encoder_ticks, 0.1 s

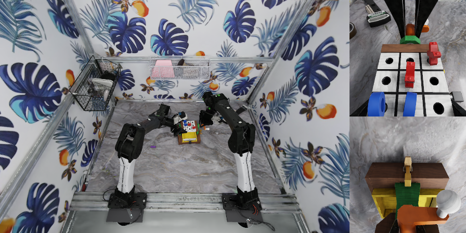R joints 19 132 129 -82 -15 104, 426 -115 127, -2 29 -96, -100 -8 0, 17. L joints -22 120 86 -15 51 43, 417 -5 118, 7 -87 -49, -100 -9 1, 79. Camera -137 54 907, 63 0 -78, 1 -100 0
2261,3547,3513,1111,1872,3232,17,1800,3418,3023,1875,2630,2538,79

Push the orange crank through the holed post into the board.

2261,3548,3515,1110,1872,3232,3,1800,3418,3022,1876,2630,2538,66
